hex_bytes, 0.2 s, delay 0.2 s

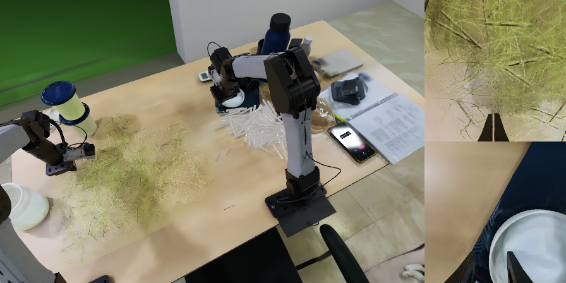R 31 716 645, -16 94 28, 86 0 51, 37. L -488 723 338, 6 100 4, 34 2 -94, 4. Camera 742, -1 85 52, 100 1 0

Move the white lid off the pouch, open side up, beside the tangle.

7FA8008038008008009C07D17F37FF800800800F6F
